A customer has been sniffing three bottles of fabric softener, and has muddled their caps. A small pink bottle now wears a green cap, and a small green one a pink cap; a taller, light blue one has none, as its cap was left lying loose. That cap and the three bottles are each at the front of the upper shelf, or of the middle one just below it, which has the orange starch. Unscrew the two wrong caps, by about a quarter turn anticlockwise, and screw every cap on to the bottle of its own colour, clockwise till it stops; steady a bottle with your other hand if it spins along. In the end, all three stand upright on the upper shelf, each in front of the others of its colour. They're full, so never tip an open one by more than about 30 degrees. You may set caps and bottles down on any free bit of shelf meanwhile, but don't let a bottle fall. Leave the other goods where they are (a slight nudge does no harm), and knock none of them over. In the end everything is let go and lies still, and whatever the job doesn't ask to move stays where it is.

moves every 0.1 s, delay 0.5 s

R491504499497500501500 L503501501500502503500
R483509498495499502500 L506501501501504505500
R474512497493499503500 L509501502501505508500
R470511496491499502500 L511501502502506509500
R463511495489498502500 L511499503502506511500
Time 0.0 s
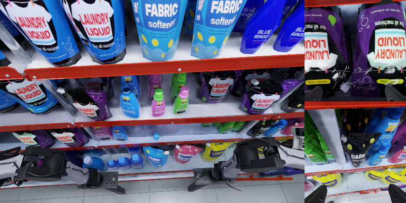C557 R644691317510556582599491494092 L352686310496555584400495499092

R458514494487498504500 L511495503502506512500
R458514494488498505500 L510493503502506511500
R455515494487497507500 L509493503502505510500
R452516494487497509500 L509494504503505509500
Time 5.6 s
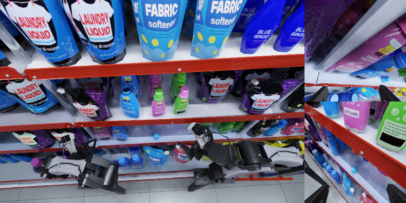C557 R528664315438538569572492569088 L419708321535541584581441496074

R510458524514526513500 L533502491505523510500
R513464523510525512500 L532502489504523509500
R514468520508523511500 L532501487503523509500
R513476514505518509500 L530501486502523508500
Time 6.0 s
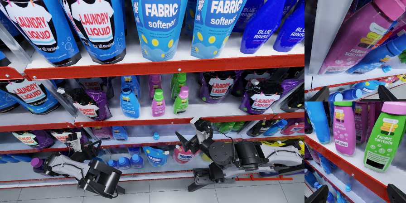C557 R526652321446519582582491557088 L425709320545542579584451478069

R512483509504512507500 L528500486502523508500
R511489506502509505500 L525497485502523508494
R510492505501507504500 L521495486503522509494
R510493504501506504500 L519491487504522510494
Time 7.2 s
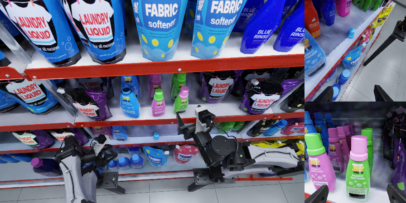C557 R529639330471500596596497529088 L449708307578556529548478415060

L514464493506509501500
L515462494506508500500
L518457493507511499500
L520456496506511499500
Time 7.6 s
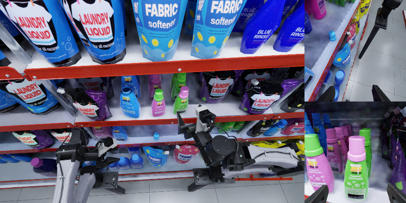C557 R529639330472500596596497528088 L455699301579560512525486404054

L522457500504510499500
L525457501504511499500
L518468504504506498500
L522469505504506498500
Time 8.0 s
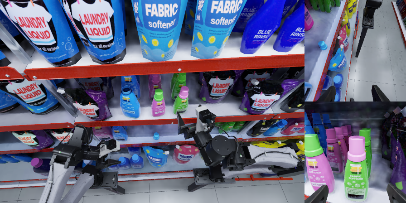C557 R529639330472500596596497528088 L460688296579561502509492401054

L526468505505507499500
L534461503506512498500
L526469507505507497500
L526473507505505497500
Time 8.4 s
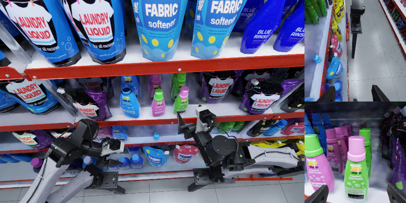C557 R529639330472500596596497528088 L466677294578562490492494400054

L526474505505505497500
L529470502506507495500
L525472504505506495500
L522478505504504496500
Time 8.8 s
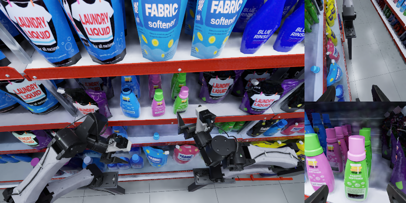C557 R529639330472501596596497528088 L474669294575564482480495402054

L519480505504503496500
L515481502504503495500
L512482501503502495500
L511484501503502496500
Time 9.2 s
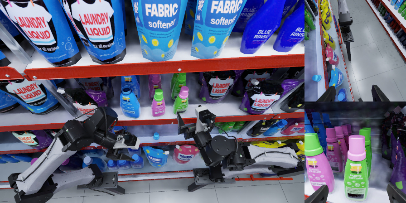C557 R529639330472501596596497528088 L481664294573565477473496404054

L512485501503502496500
L511485501502502496500
L511486501502502496500
L508487501502501496500
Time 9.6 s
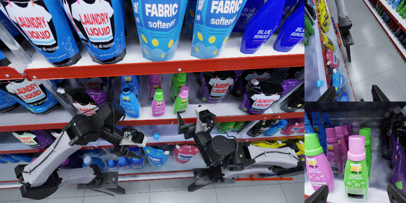C557 R529639330472501596596497528088 L486662295572565475470497405054

L506489500502501496500
L503490499502500496500
L503490499502500496500
L503490500502500496500
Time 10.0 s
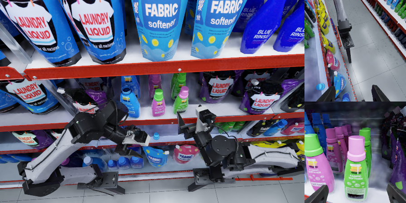C557 R529639330472500596596497528088 L489660296572565474468498405054

L503490500502500496500
L503490500502500496500
L503491500502500497500
L502494501
L502496501
hold
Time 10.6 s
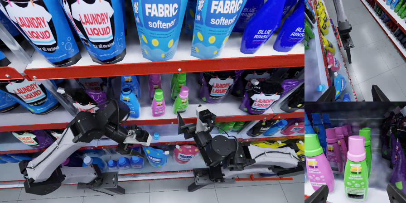C557 R529639330472500596596497528088 L489659296572564474467498406054

hold
hold
hold
R496502507
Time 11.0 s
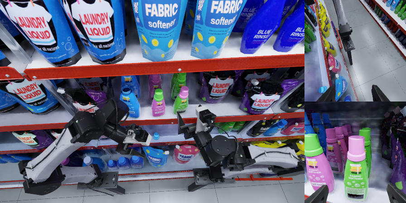C557 R529639330472500596596497528088 L490657296573563474467500406054

R492505514
R488506520
R481508521500496500500
R477508520500494500500
R476507518500494500500
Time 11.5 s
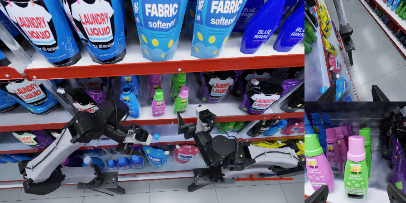C557 R530639330473500596596497527088 L490657296574563475467500405054

R478505515500493501500
R480504511500494502500
R484502509500495503500
R485500508501495503500
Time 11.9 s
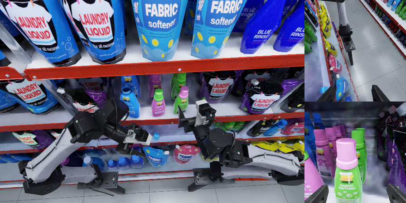C557 R530639338478501597597496522088 L490657296574563475467501405054

R487500509501496503500
R488499509501497503500
R488500509501497503500
R488499508501497503500
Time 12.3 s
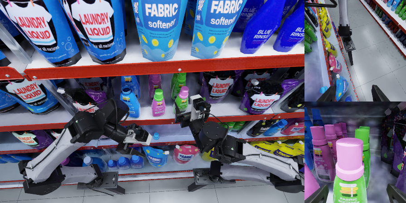C557 R527641342475502597597494525088 L490657296574563475467501405054

R490498505501497503500
R491498502501497503500
R492497501501497503500
R493497501501498503500
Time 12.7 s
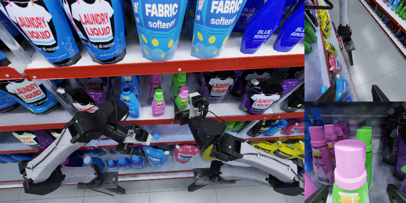C557 R526641345475502597597494525088 L490657296574563475467501405054

R493497501501498503500
R494497501501499503500
R496498501
R498499500
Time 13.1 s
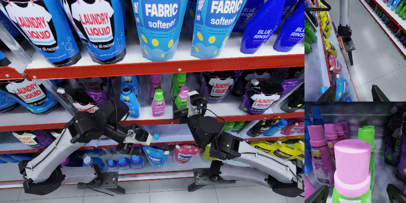C557 R526641346474502596596494527088 L490657296574563475467501405054

hold
hold
R499502500
R499503500
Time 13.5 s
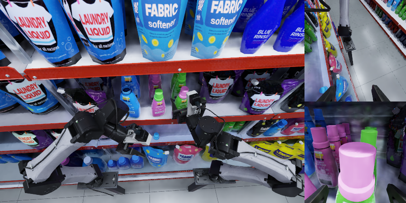C557 R524641346472501596596496528088 L490657296574563475467501405054

R499503500
R500502500
R500502500
R500502500
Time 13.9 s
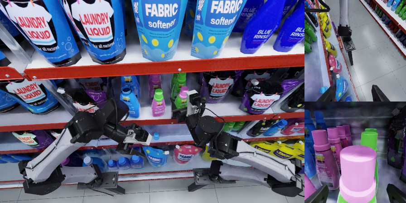C557 R524640346472500596596497528088 L490657296574563475467501405054

R500502500
R500503500500500499460
R500503500500500499460
R499503500499500499460
R499503500499500499460
R500503500499500499460
R501502500500500499460
R500502500500500499460
R499494500
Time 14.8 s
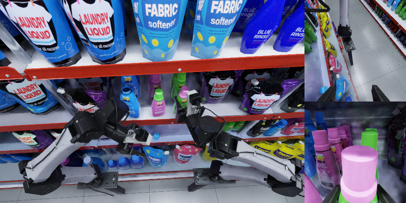C557 R524640346472500596596497528050 L490657296574563475467501405054

R499486501
R501477500
R501469500
R504464497
